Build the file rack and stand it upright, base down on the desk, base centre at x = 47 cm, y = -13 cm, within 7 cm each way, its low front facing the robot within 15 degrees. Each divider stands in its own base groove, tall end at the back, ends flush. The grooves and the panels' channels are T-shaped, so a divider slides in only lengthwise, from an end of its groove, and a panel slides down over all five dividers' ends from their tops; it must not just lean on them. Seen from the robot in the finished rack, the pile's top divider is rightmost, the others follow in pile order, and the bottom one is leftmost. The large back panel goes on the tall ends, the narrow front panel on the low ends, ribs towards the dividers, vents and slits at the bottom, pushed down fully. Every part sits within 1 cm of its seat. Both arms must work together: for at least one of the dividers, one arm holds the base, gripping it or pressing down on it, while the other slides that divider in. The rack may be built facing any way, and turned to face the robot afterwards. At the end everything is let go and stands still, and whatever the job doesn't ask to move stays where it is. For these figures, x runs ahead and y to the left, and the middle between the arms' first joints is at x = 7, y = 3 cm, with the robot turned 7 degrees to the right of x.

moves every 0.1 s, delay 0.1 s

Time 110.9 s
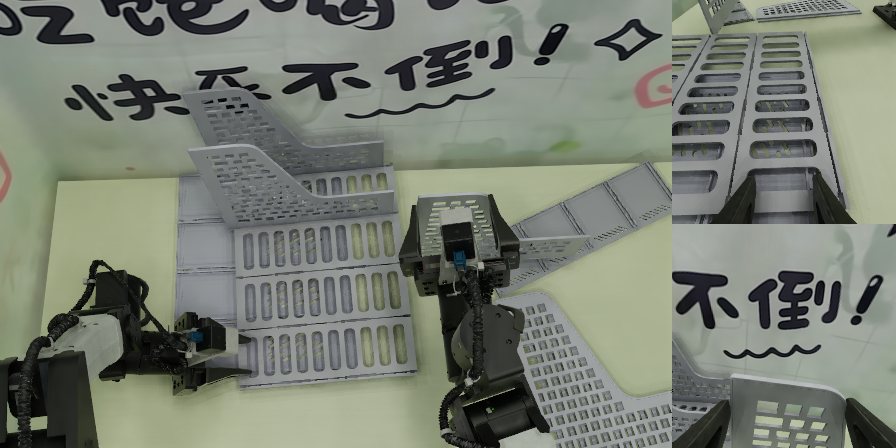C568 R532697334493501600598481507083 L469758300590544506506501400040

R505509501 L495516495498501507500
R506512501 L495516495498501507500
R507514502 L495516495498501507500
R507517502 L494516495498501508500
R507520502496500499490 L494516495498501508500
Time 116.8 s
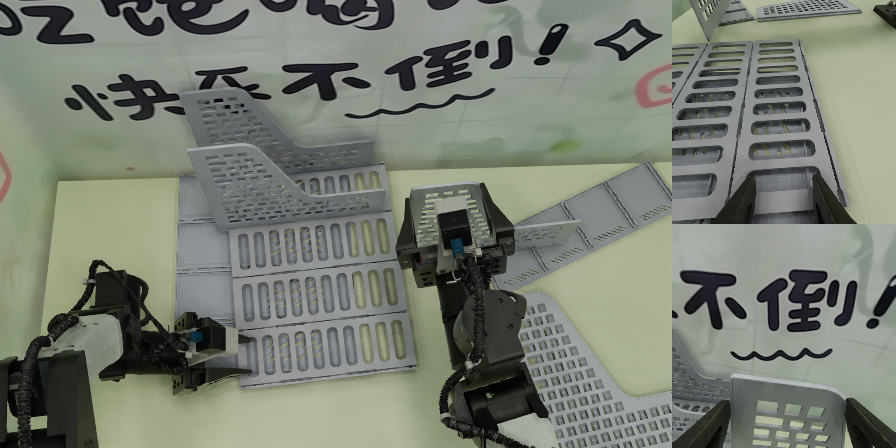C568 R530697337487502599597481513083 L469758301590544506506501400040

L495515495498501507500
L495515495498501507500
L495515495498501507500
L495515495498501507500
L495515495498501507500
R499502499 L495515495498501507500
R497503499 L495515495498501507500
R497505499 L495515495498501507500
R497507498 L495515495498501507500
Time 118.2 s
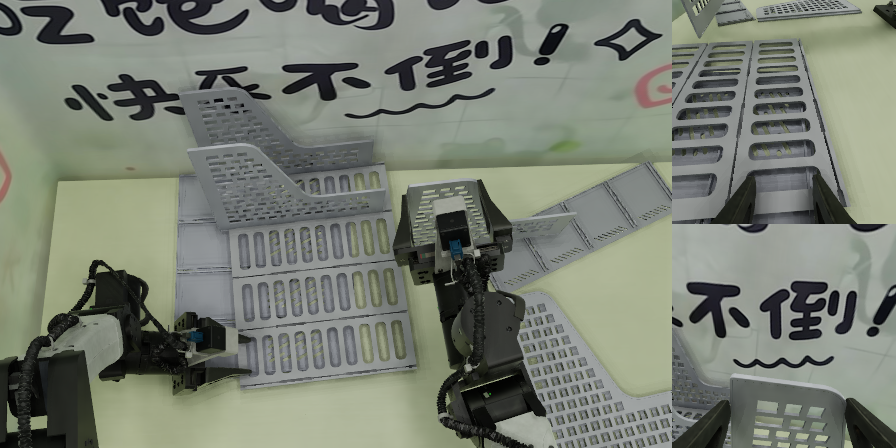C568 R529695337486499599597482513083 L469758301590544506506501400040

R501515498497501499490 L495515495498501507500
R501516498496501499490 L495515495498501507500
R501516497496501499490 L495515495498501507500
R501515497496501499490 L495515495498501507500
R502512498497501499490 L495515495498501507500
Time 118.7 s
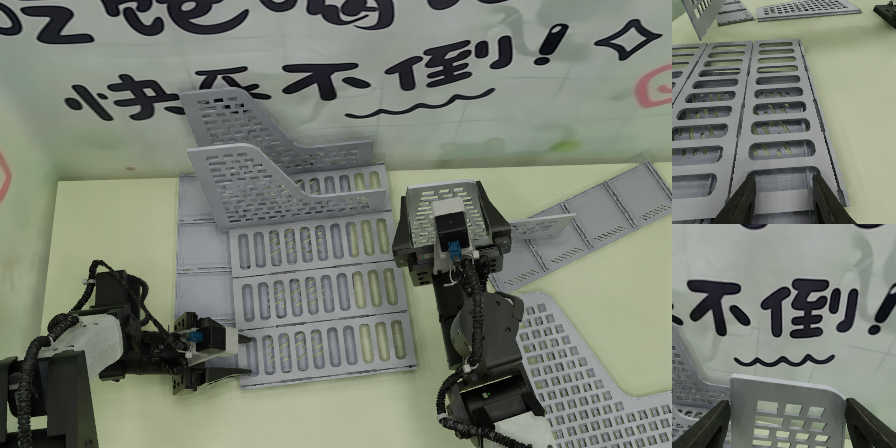C568 R529697337486500599597481514083 L469758301590544506506501400040

R502506499 L495515495498501507500
R501503500 L495515495498501507500
L495515495498501507500
L495515495498501507500
L495515495498501507500
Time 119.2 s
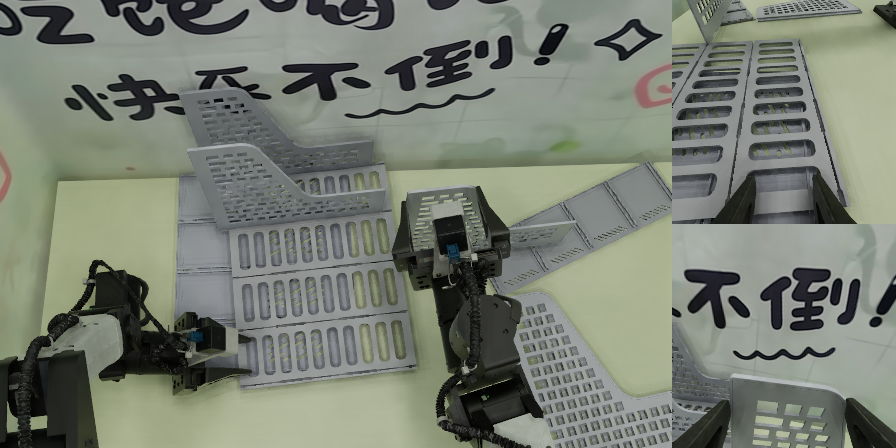C568 R529699337487501599597481513083 L469758301590544506506501400040

L495515495498501507500
L495515495498501507500
L495515495498501507500
R500502501 L495515495498501507500
R499502501 L495515495498501507500
R496502500500500501490 L495515495498501507500
R492501500 L495515495498501507500
R488500499500500502490 L495515495498501507500
R487500499 L495515495498501507500
R489500500 L495515495498501507500
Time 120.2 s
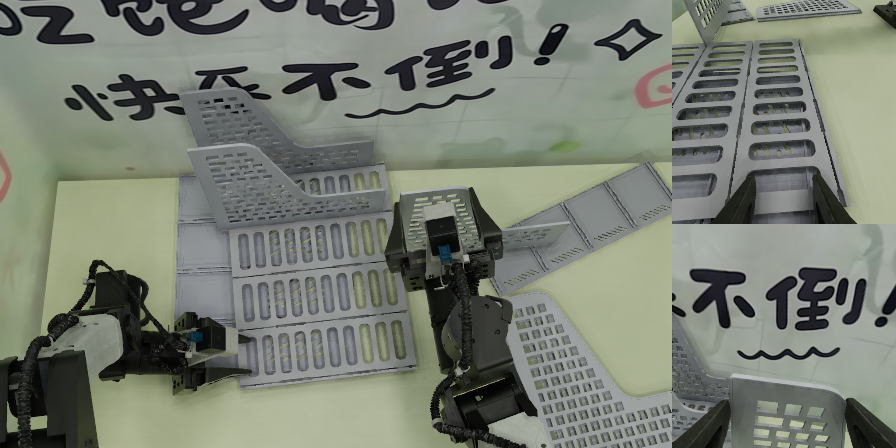C568 R527699336487501599597481513083 L469758301590544506506501400040

R492500500 L495515495498501507500
R492500501 L495515495498501507500
R491500501 L495515495498501507500
R490500501499500503490 L495515495498501507500
R492500502 L495515495498501507500
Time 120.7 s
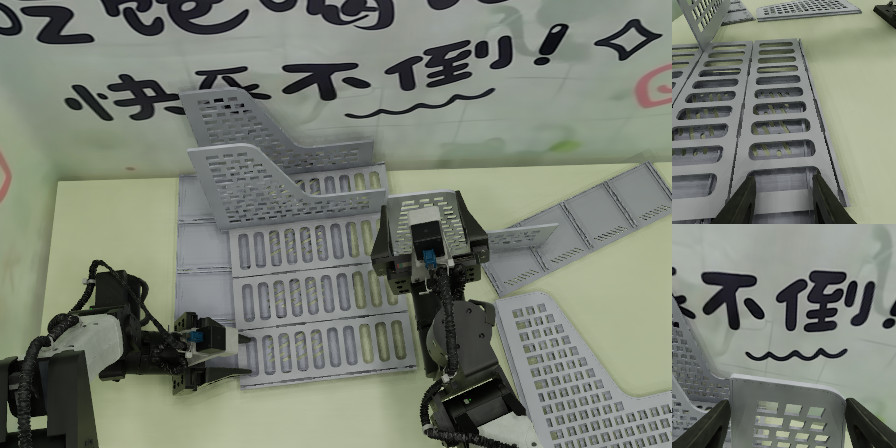C568 R523699335487500599597481513083 L469758301590544506506501400040

R495500503 L495515495498501507500
R498500503 L495515495498501507500
R498500503 L495515495498501507500
R498499503 L495515495498501507500
R498499503 L495515495498501507500
R498499502 L495515495498501507500
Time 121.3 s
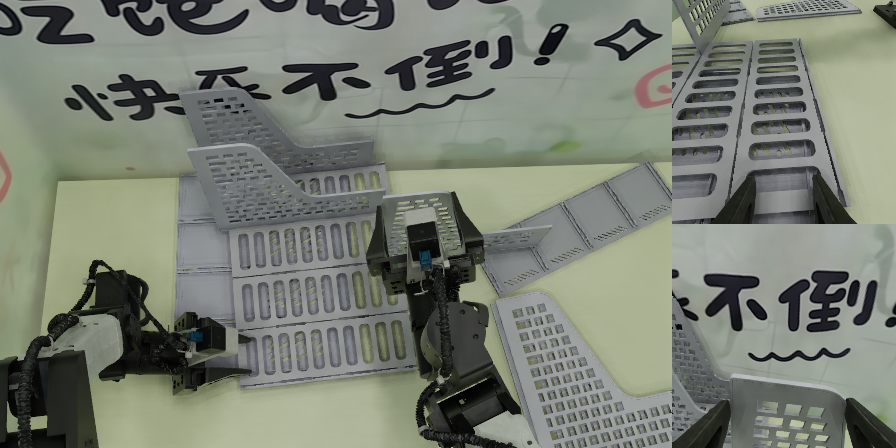C568 R522699335487500599598483513083 L469758301590544506506501400040

R498499502 L495515495498501507500
R498499501 L495515495498501507500
L495515495498501507500
L495515495498501507500
L495515495498501507500
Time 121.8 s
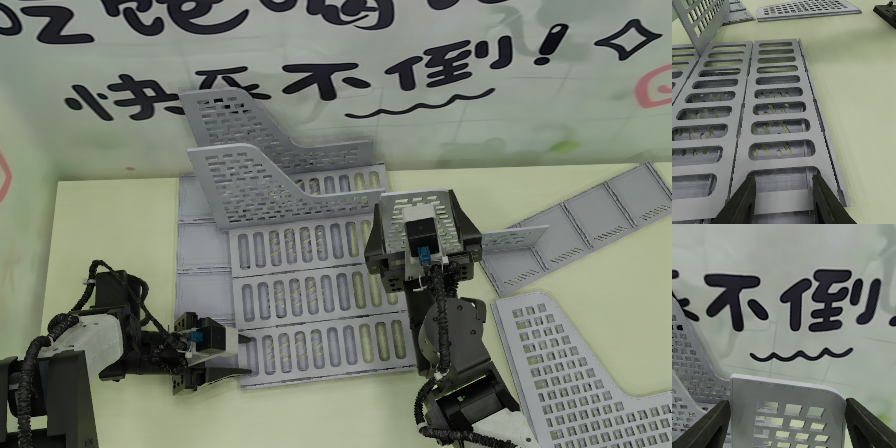C568 R522699336487501599598484513083 L469758301590544506506501400040

L495515495498501507500
R494499499 L495515495498501507500
R488499498500500499490 L495515495498501507500
R484499498 L495515495498501507500
R484499498 L495515495498501507500
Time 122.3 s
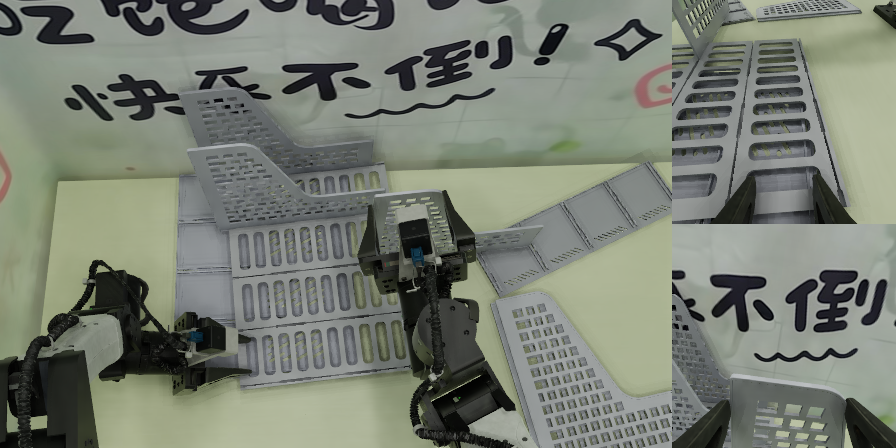C568 R519699335486502599598484514083 L469758301590544506506501400040

R485499499 L495515495498501507500
R486499499 L495515495498501507500
R486499499 L495515495498501507500
R487499499 L495515495498501507500
R487499499 L495515495498501507500
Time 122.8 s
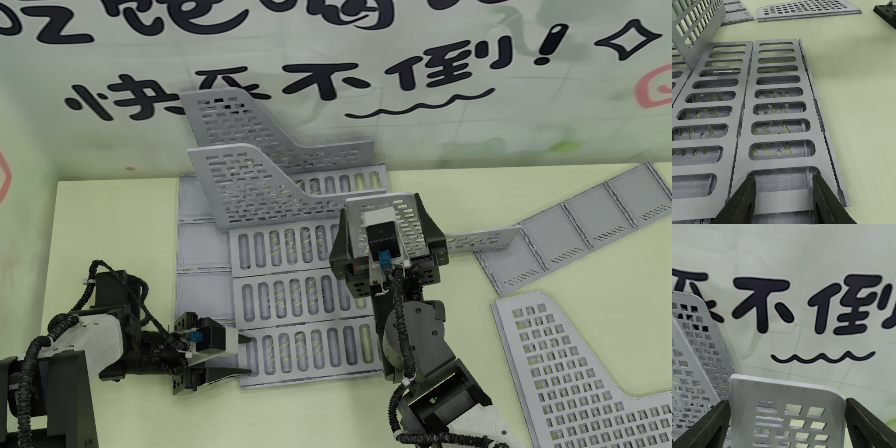C568 R511699334485502599597483515083 L469758301590544506506501400040

R489499499 L495515495498501507500
R491499499 L495515495498501507500
R495499500 L495515495498501507500
R496499500 L495515495498501507500
R495499500 L495515495498501507500
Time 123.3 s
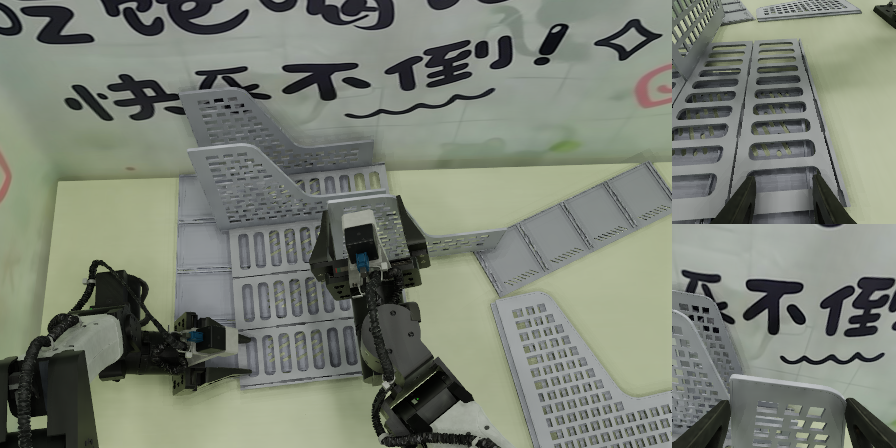C568 R506699334486503599597483514083 L469758301590544506506501400040

R493499500 L495515495498501507500
R492499500 L495515495498501507500
R495499500 L495515495498501507500
L495515495498501507500
L495515495498501507500
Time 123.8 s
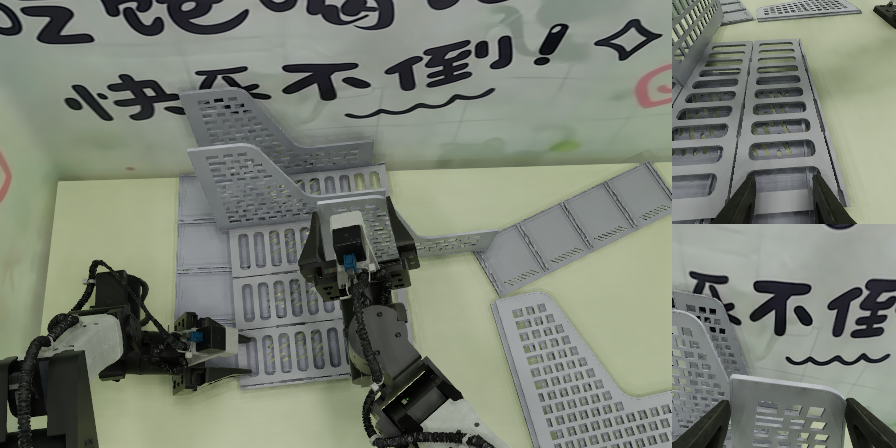C568 R503699334486503599597482514083 L469758301590544506506501400040

L495515495498501507500
L495515495498501507500
L495515495498501507500
L495515495498501507500
L495515495498501507500
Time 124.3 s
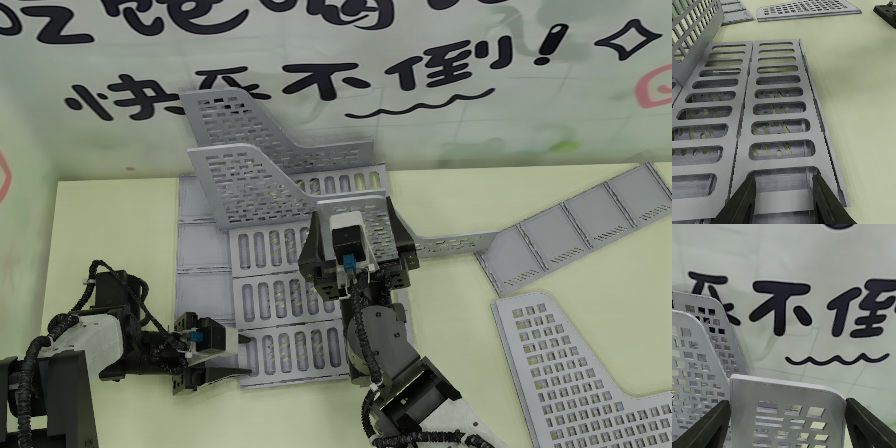C568 R503699334487502599598483513083 L469758301590544506506501400040

L495515495498501507500
L495515495498501507500
L495515495498501507500
R491498498 L495515495498501507500
R480498497 L495515495498501507500
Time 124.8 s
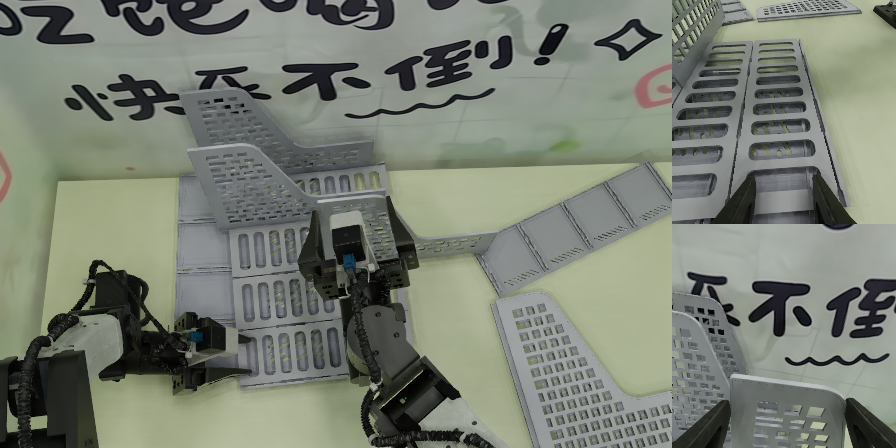C568 R503699334487502599598483513083 L469758301590544506506501400040

R472498497 L495515495498501507500
R470498497 L495515495498501507500
R471498498 L495515495498501507500
R471498497 L495515495498501507500
R471498497 L495515495498501507500
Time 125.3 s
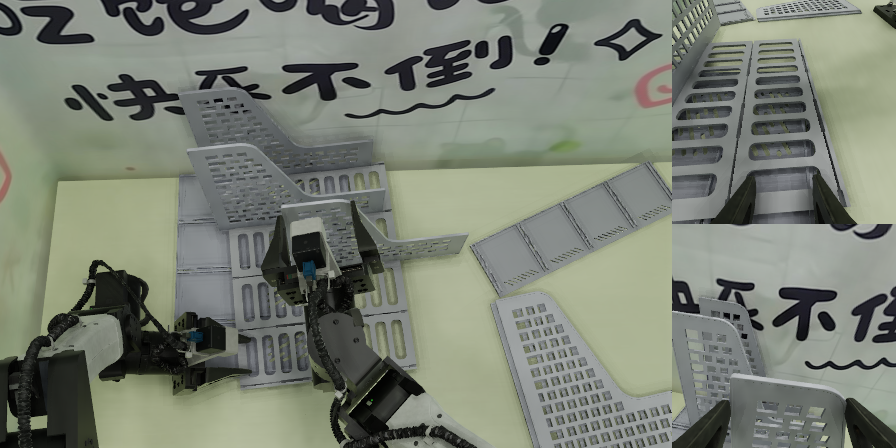C568 R492699332486501599597483514083 L469758301590544506506501400040

R472498497 L495515495498501507500
R472498497 L495515495498501507500
R472497498 L495515495498501507500
R474497498 L495515495498501507500
R477497498 L495515495498501507500
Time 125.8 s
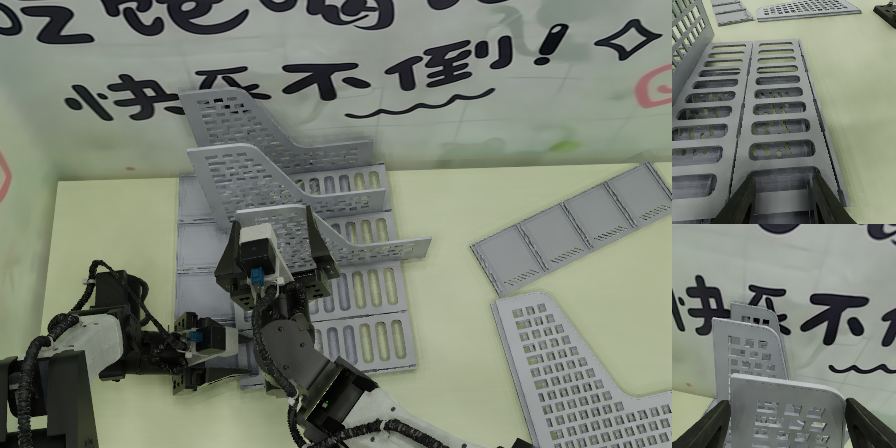C568 R479700331486500599597483514083 L469758301590544506506501400040

R482497499 L495515495498501507500
R488497499 L495515495498501507500
R490497499 L495515495498501507500
R490497499 L495515495498501507500
R488497499 L495515495498501507500
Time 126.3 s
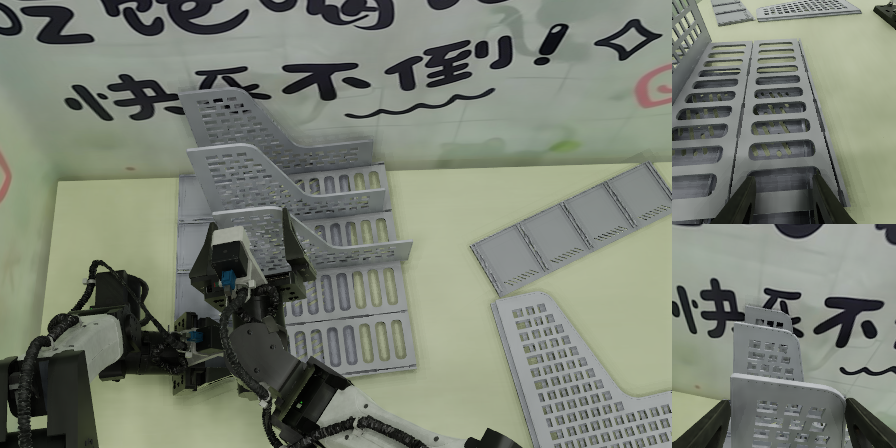C568 R474699330487500599597482513083 L469758301590544506506501400040

R487498499 L495515495498501507500
R487498499 L495515495498501507500
R486498498 L495515495498501507500
R487498498 L495515495498501508500
R489499498499499503490 L495515495498501508500
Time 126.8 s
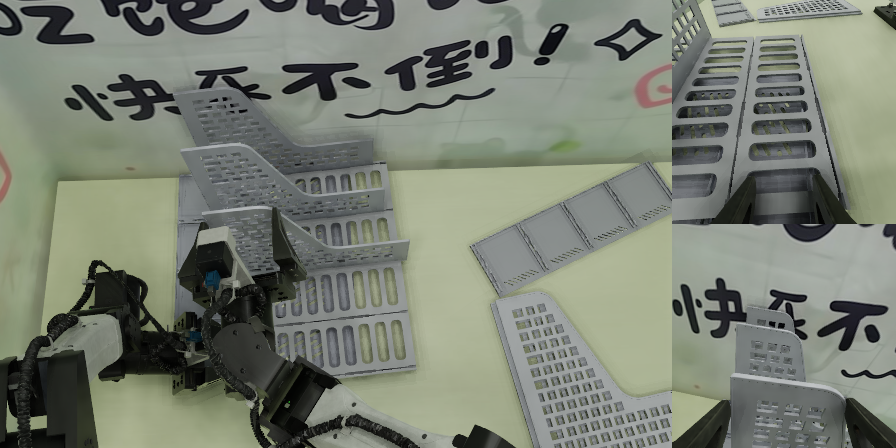C568 R471699330488500599597479512083 L469758301590543506506501400040

R491499498499498504490 L495515495498501508500
R493499498499498504490 L495515495498501508500
R493499498499498503490 L495515495498501508500
R493499498499498503490 L495515495498501508500
R493498499499498503490 L495515495498501508500
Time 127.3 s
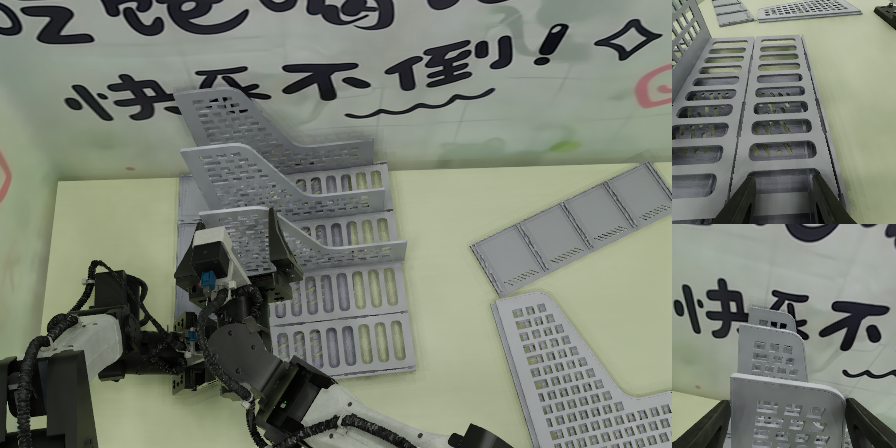C568 R470699330488500599597479512083 L469758301590543506506501400040

R494498499499498503490 L495515495498501508500
R497498499 L495515495498501508500
R501498501 L495515495498501507500
R501498501 L495515495498501507500
R501498500 L495515495498501507500
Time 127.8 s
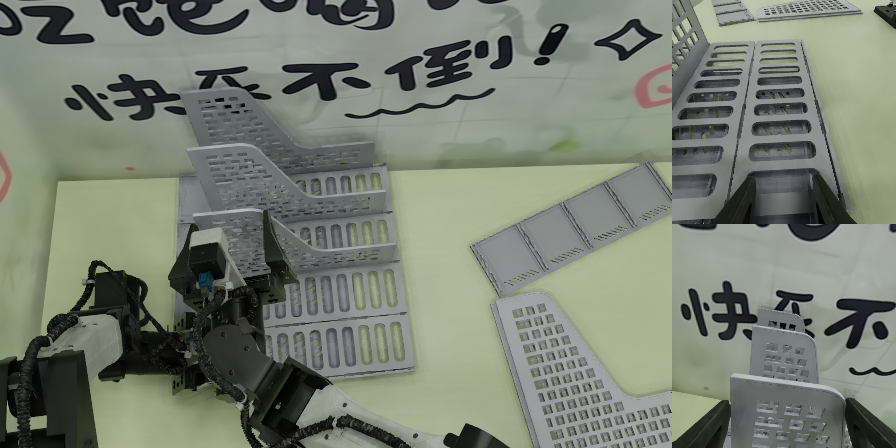C568 R468699329487501599598483513083 L469758301590544506506501400040

R501498500 L495515495498501507500
R501498500 L495515495498501507500
R502498500 L495515495498501507500
R502498500 L495515495498501507500
R502498500 L495515495498501507500
R501498500 L495515495498501507500
R501498500 L495515495498501507500
R501498500 L495515495498501507500
R501498500 L495515495498501507500
R501498500 L496515495498501507500
L495515495498501507500
L495515495498501507500
L495515495498501507500
L495515495498501507500
R501499499500500499514 L495515495498501507500
R500499499500500500512 L495515495498501507500
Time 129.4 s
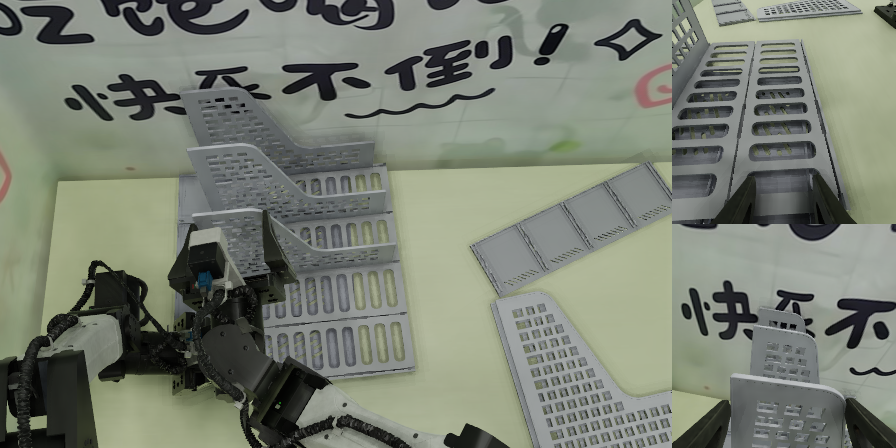C568 R468699329487501599598483513083 L469758301590544506506501400040

R501499496500500500509 L495515495498501507500
R501502493 L495515495498501507500
R502504488 L495515495498501507500
R504505483 L495515495498501507500
R516510482494501500500 L495515495498501507500
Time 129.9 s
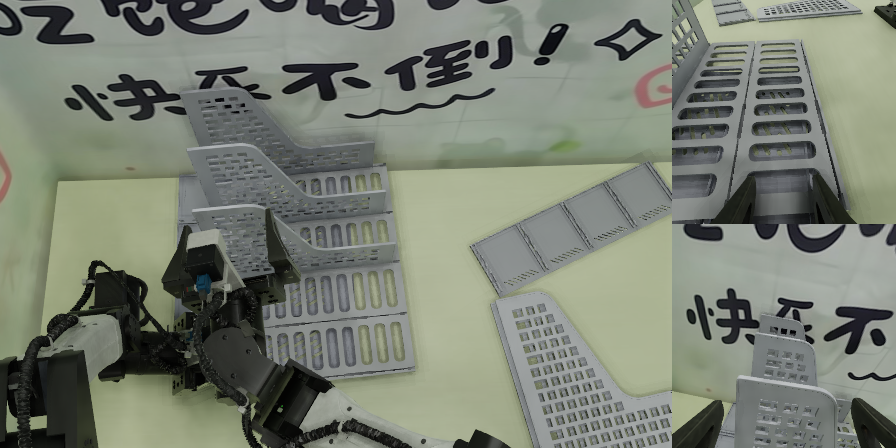C568 R468696327485499599597483515093 L469758301590544506506501400040

R529518484490502498500 L495515495498501507500
R541525490485503497500 L495515495498501507500
R546531495482502497500 L495515495498501507500
R547537499480502496500 L496515495498501507500
R549543501478502495500 L495515495498501508500
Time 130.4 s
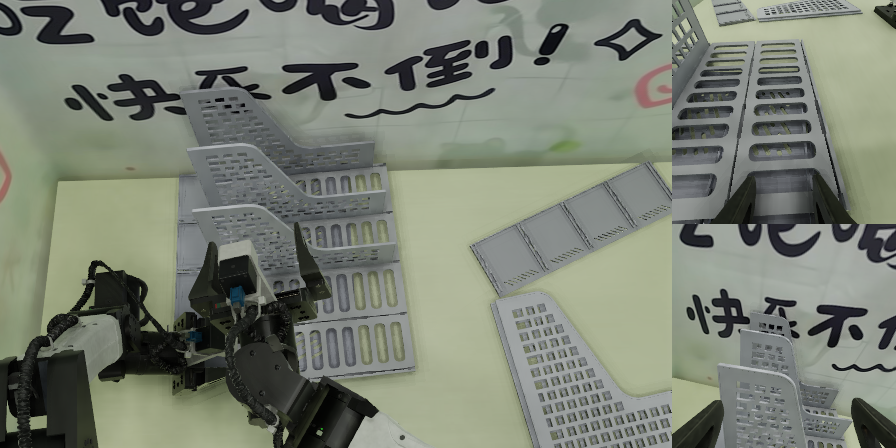C568 R479692322484507598597484517093 L469758301590544506506501400040

R547546500477501494500 L495515495498501507500
R546547499477500494500 L495515495498501507500
R535544498480500495500 L495515495498501507500
R535543497480500496500 L495515495498501507500
R537542497479500496500 L495515495498501507500
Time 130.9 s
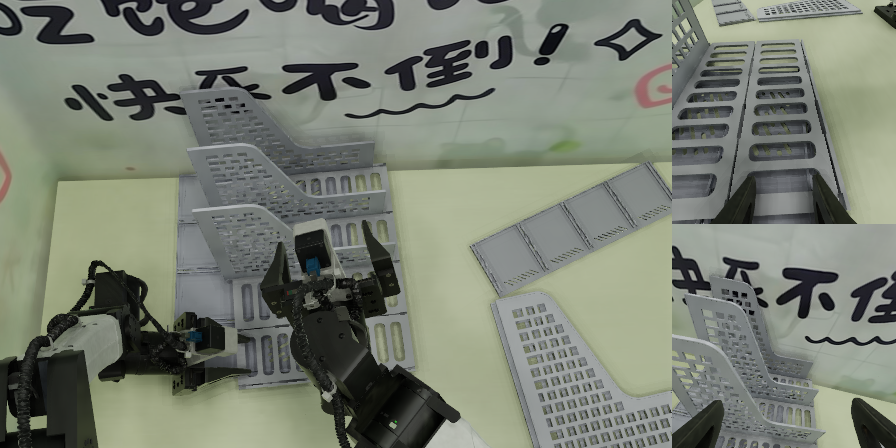C568 R496696323484526595596483521093 L469758301590544506506501400040

R545540498478501496500 L495515495498501508500
R535535497482501498500 L495515495498501507500
R533534496481500498500 L495515495498501507500
R534532497481499498500 L495515495498501507500
R542530498480500498500 L495515495498501507500
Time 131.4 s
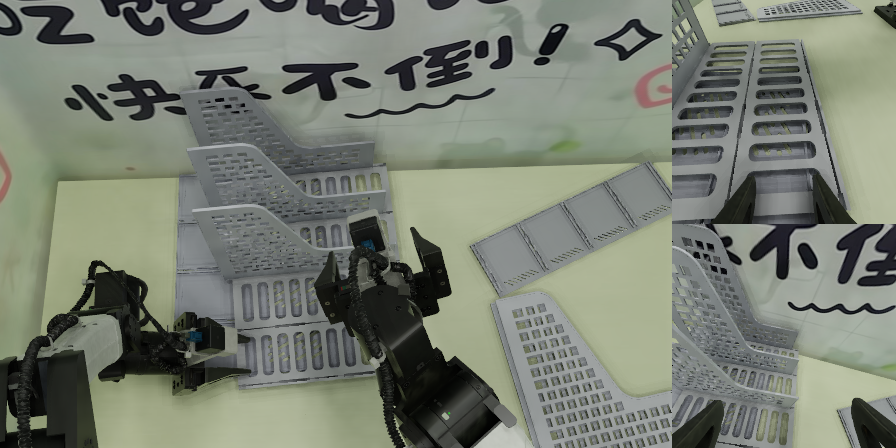C568 R511703323486545588596483524093 L469758301590544506506501400040

R532522498484500498500 L495515495498501507500
R529517498484498499500 L495515495498501507500
R530516498484497499500 L496515495498501507500
R540518499482499498500 L495515495498501507500
R529518498485498498500 L495515495498501507500
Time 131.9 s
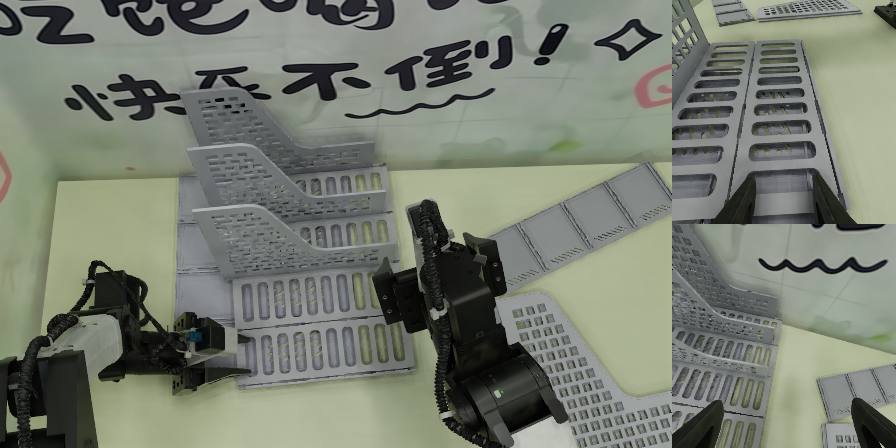C568 R528707323489561578596485525093 L469758301590544506506501400040

R527521498483497498500 L495515495498501507500
R529525499481497498500 L495515495498501508500
R539528500479498498500 L495515495498501507500
R527525499483498498500 L495515495498501507500
R523530497481497499500 L495515495498501507500
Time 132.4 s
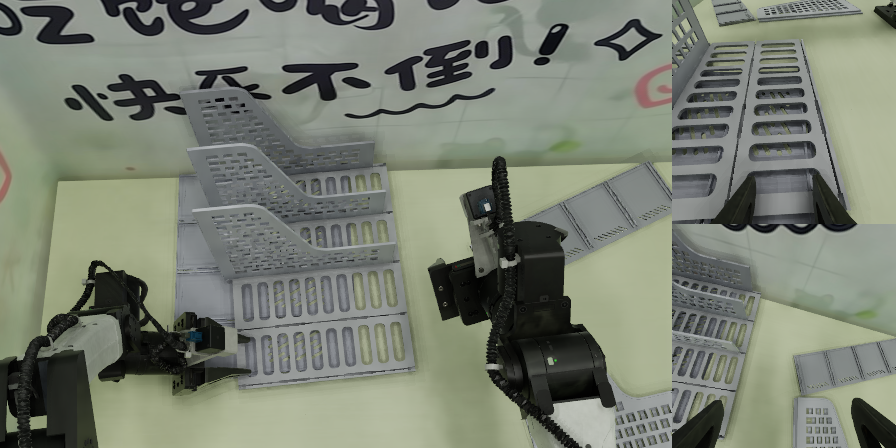C568 R543709323491573568595486527093 L469758301590544506506501400040

R524535497478497498500 L495515495498501507500
R526534498479498499500 L495515495498501507500
R527542496476499498500 L495515495498501507500
R523546493474498498500 L495515495498501507500
R516540494478499499500 L496515495498501507500
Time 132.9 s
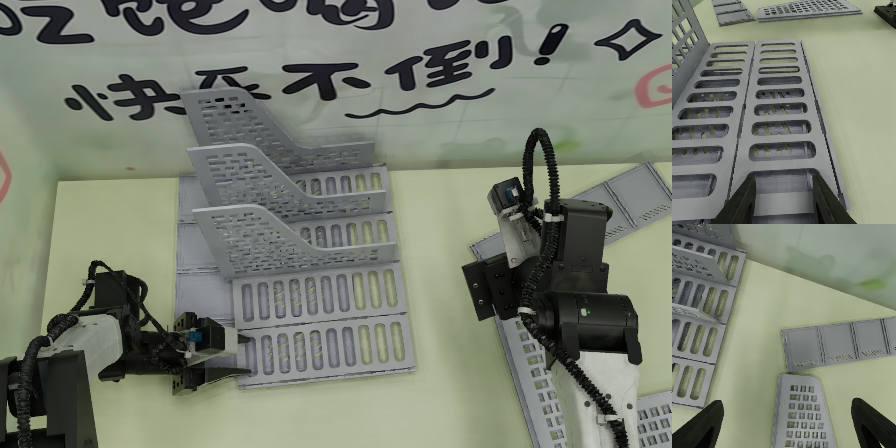C568 R553717323492586551594489533093 L469758301590544506506501400040

R518544492477500498500 L495515495498501507500
R520546490475500498500 L495515495498501507500
R519539493479501498500 L495515495498501507500
R522544491476502497500 L495515495498501507500
R524546488474502496500 L495515495498501507500
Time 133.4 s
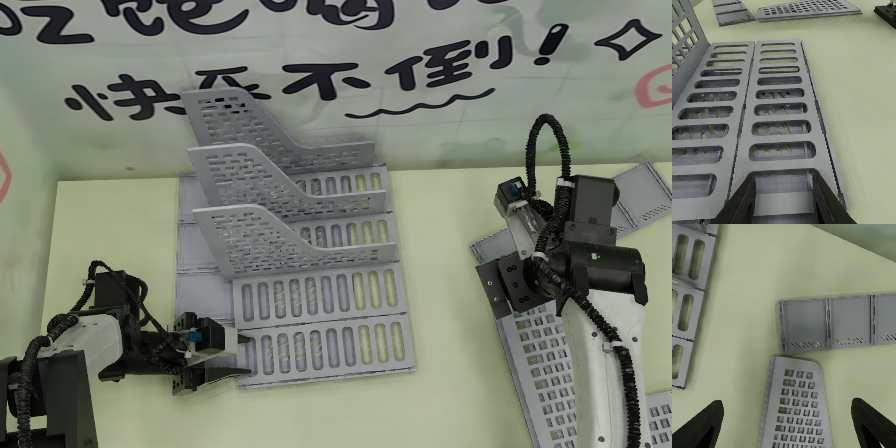C568 R559728323493595531593495538093 L469758301590544506506501400040

R522540489478502496500 L495515495498501507500
R522545487477502496500 L496515495498501507500
R520545484478502495500 L495515495498501507500
R517539487481502496500 L495515495498501508500
R515540486483502496500 L495515495498501507500
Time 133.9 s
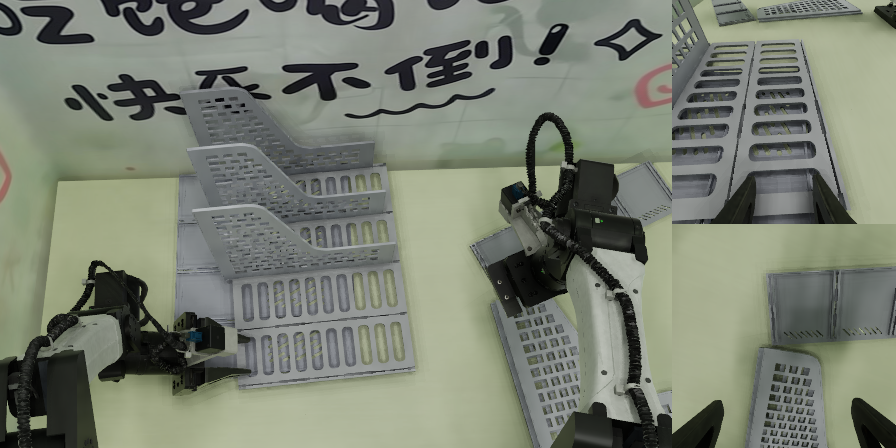C568 R564739323496599513592499539093 L469758301590544506506501400040

R512537487486503497500 L495515495498501507500
R511537488487503497500 L495515495498501507500
R510535488489503498500 L495515495498501508500
R509534488490503498500 L495515495498501507500
R508534488491503498500 L495515495498501507500
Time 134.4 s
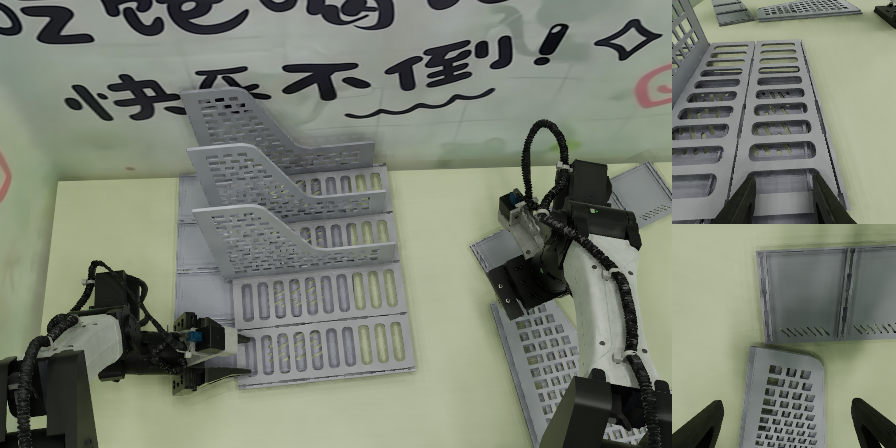C568 R566745322497600506592500540093 L469758301590544506506501400040

R507536487491503498500 L495515495498501507500
R506537486490504498500 L495515495498501507500
R506537487491504498500 L496515495498501507500
R506536487491504498500 L495515495498501507500
R506536487491504499500 L495515495498501508500
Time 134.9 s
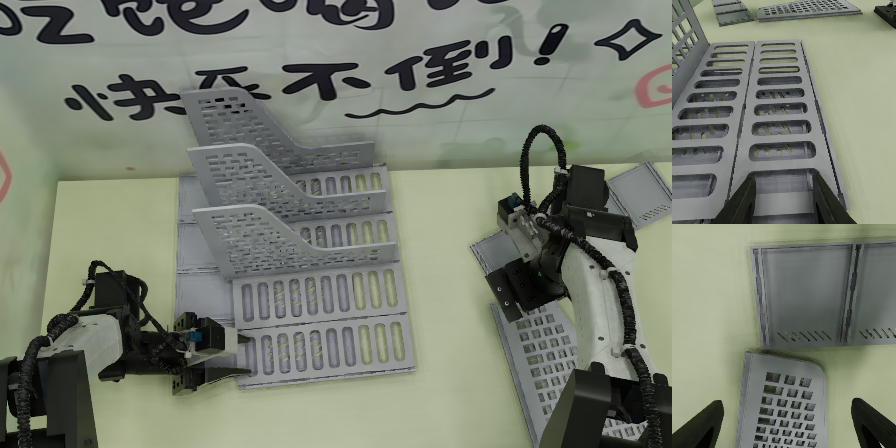C568 R566749322497600506591500540093 L469758301590544506506501400040

R506532487491504499500 L495515495498501507500
R506529486491504499500 L495515495498501507500
R505527486491504499500 L495515495498501507500
R505527485490504499500 L495515495498501507500
R505527484490504499500 L495515495498501508500
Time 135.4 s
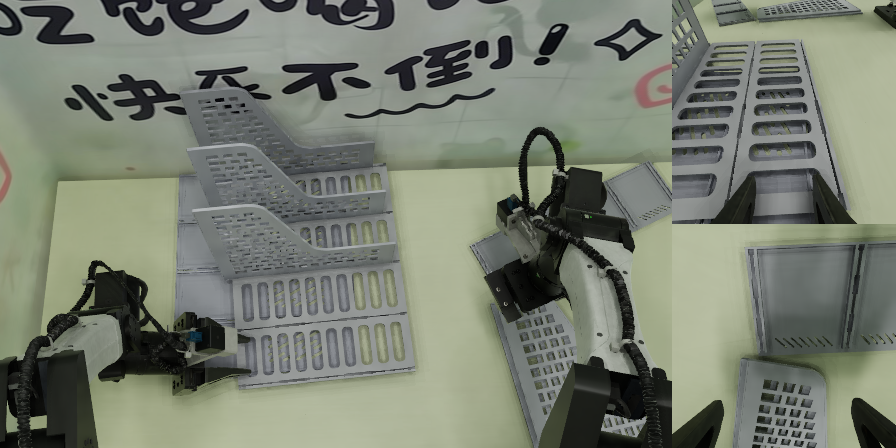C568 R566751323498600507591499540093 L469758301590543506506501400040

R505526484490504499500 L495515495498501507500
R505522486492503499500 L495515495498501507500
R504512492495503499500 L495515495498501507500
R502504497498502499500 L495515495498501508500
L495515495498501507500
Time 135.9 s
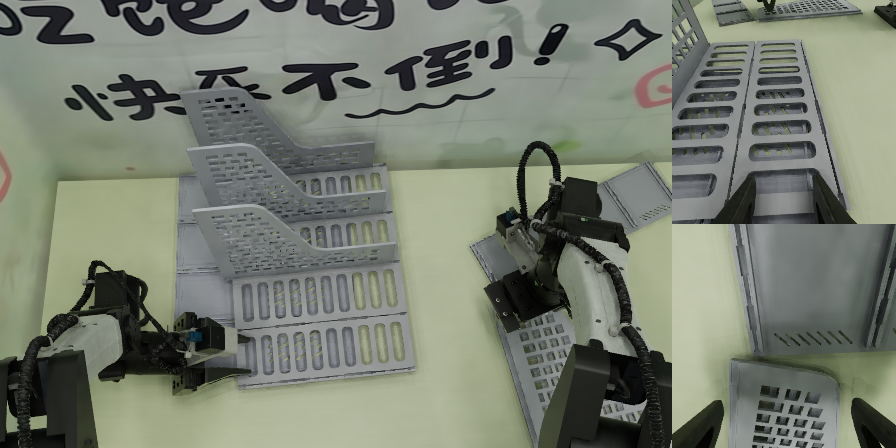C568 R568757319498600499592502539093 L469758301590543506506501400040

L495515495498501507500
L495515495498501508500
L495515495498501508500
R499503500 L495515495498501507500
R499506500 L495515495498501507500
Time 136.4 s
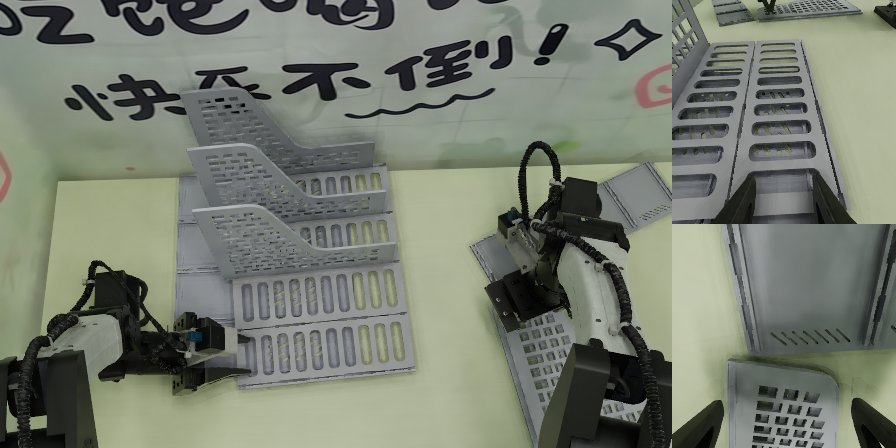C568 R568757319499600499593501538093 L469758301590543506506501400040

R499507499 L495515495498501507500
R499508499 L495515495498501507500
R499509499 L495515495498501507500
R499508500 L495515495498501507500
R499505500 L495515495498501508500
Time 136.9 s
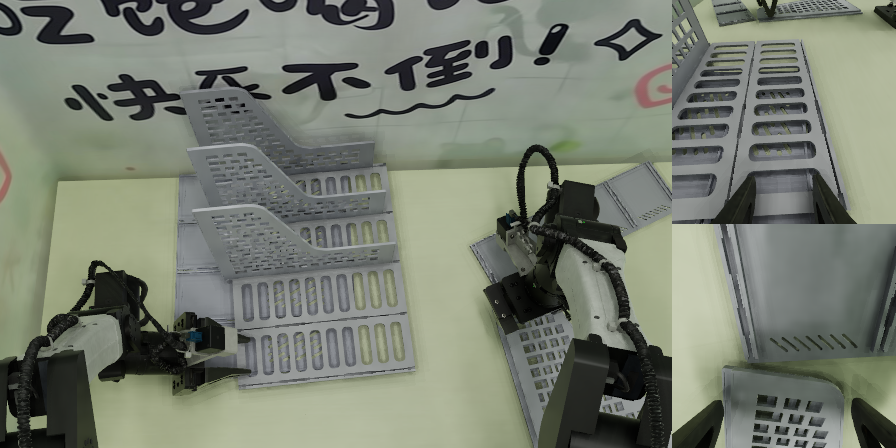C568 R568760319499600498593502538093 L469758301590543506506501400040

R499502501 L495515495498501508500
L495515495498501507500
L495515495498501507500
L495515495498501508500
L495515495498501507500
L495515495498501507500
L495515495498501507500
L495515495498501507500
R499501499500500500477 L495515495498501508500
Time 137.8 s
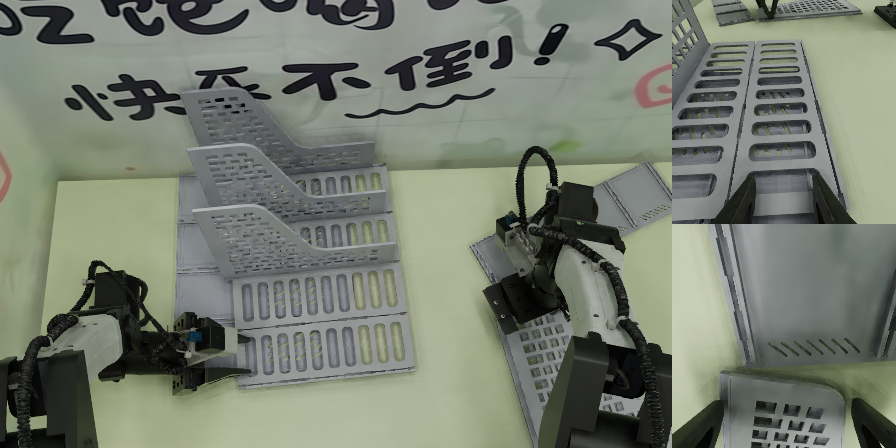C568 R568761319499600499593501538093 L469758301590543506506501400040

R499501499500500500477 L496515495498501508500
R499500499500500500487 L495515495498501507500
R499500499500500500488 L495515495498501507500
R500500499500500500488 L495515495498501507500
L495515495498501508500
L495515495498501508500
L495515495498501507500
L495515495498501507500
L495515495498501507500
L495515495498501508500
L495515495498501508500
L495515495498501507500
R500495501502500500490 L495515495498501507500
R500491502503500499490 L495515495498501507500
R500484504506500499490 L495515495498501508500
R501478506508500498490 L495515495498501507500
R502470508510500498490 L495515495498501507500
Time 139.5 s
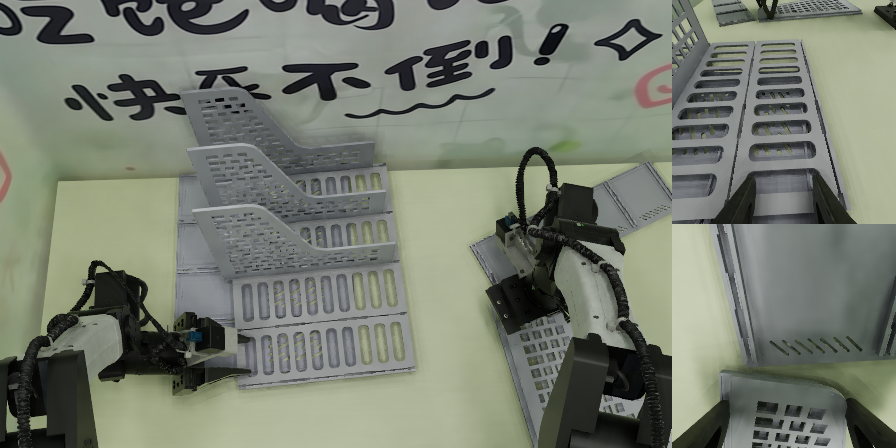C568 R568761319499600499593501538083 L469758301590543506506501400040

R503462511511500498490 L496515495498501507500
R502454510512500499490 L496515495498501507500
R501449509511500500490 L495515495498501508500
R499442507513500503490 L495515495498501508500
R497436506514500505490 L495515495498501507500
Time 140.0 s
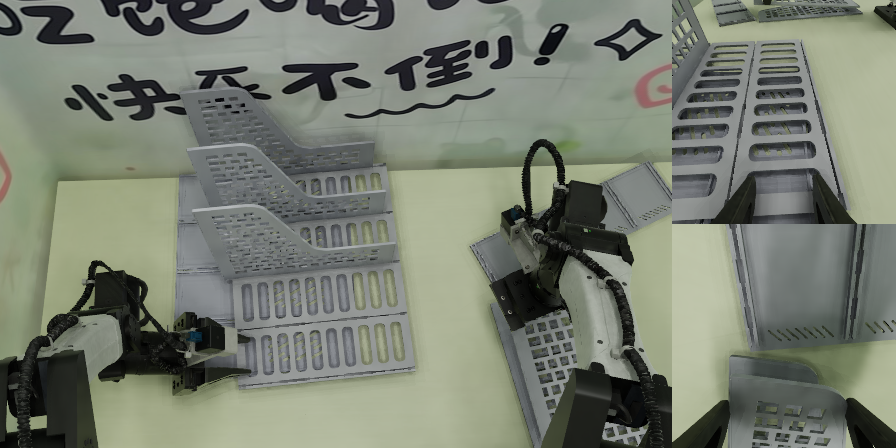C568 R568752321501600508593496537083 L469758301590543506506501400040

R494431503518499507490 L495515495498501507500
R491429501520499508490 L495515495498501508500
R486428500522499508490 L495515495498501508500
R483428500524499507490 L495515495498501507500
R480430500525499507490 L495515495498501507500
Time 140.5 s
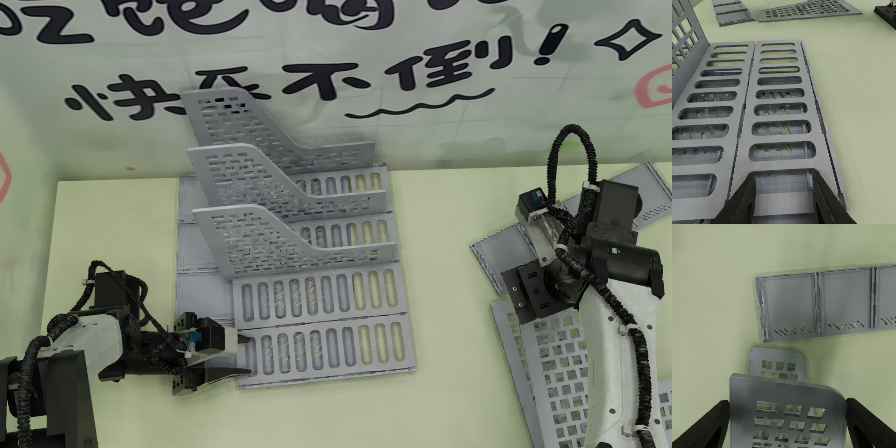C568 R566733321495596528593495535083 L469758301590543506506501400040

R477432500525500506490 L495515495498501508500
R474436498525500506490 L495515495498501508500
R472440498525501506490 L495515495498501507500
R469444499526500506490 L495515495498501507500
R469444502527501506490 L495515495498501508500
